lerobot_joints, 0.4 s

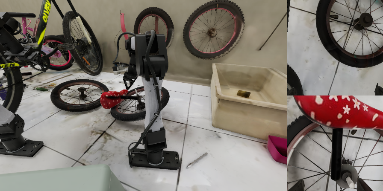R joints 20 102 97 -75 -13 -61, 332 -151 195, 10 28 -95, 99 -14 6, 61. L joints 13 76 100 -84 5 11, 274 356 327, 50 2 -87, 1 -100 -2, 92. Camera -331 -301 494, 87 9 -48, 10 -100 -1
{"right_j1.pos": 19.6, "right_j2.pos": 101.7, "right_j3.pos": 97.4, "right_j4.pos": -75.1, "right_j5.pos": -13.2, "right_j6.pos": -61.5, "right_grip.pos": 66, "left_j1.pos": 12.7, "left_j2.pos": 76.3, "left_j3.pos": 99.9, "left_j4.pos": -84.2, "left_j5.pos": 5.5, "left_j6.pos": 11.0, "left_grip.pos": 100}

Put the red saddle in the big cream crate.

{"right_j1.pos": 22.6, "right_j2.pos": 104.0, "right_j3.pos": 95.7, "right_j4.pos": -69.9, "right_j5.pos": -14.1, "right_j6.pos": -64.4, "right_grip.pos": 65, "left_j1.pos": 12.7, "left_j2.pos": 76.3, "left_j3.pos": 99.9, "left_j4.pos": -84.2, "left_j5.pos": 5.5, "left_j6.pos": 11.0, "left_grip.pos": 100}
